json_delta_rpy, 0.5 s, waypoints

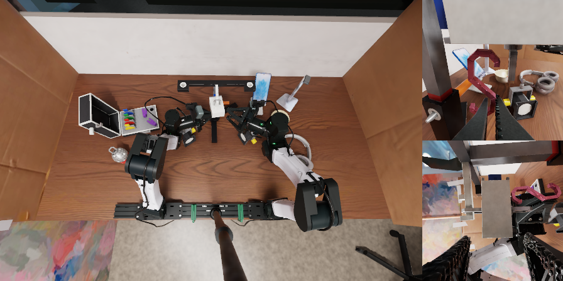R 361 -50 266, 43 90 -2, -3 -1 -100, 54. L 407 13 179, 30 -95 2, -95 -30 1, 5. Camera 26 39 902, 33 -2 -94, 0 -100 2

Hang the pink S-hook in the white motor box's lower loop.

{"right": {"position": {"x": 0.4, "y": -1.0, "z": -0.5}, "rotation": {"roll": 0.0, "pitch": 0.1, "yaw": -0.1}}, "left": {"position": {"x": -7.2, "y": 1.1, "z": -2.6}, "rotation": {"roll": -0.4, "pitch": 2.9, "yaw": -0.1}, "grip": 0.00}}
